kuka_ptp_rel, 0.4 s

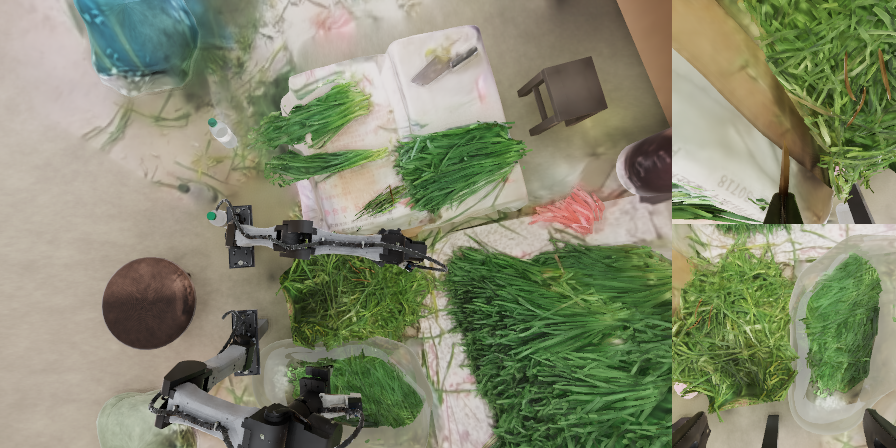R joints -14 78 98 -84 -6 -12, 278 -225 580, 45 -1 -89, -1 -100 0, 93. L joints -9 137 124 -78 -2 28, 453 108 338, -2 4 -100, -60 -80 -2, 4. Camera 305 109 1439, 2 7 -100, 100 -7 1

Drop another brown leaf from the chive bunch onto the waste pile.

L: PTP_REL {A1 -5.40, A2 1.45, A3 -4.91, A4 6.06, A5 -1.07, A6 -0.59}
L: GRIP(0.0)
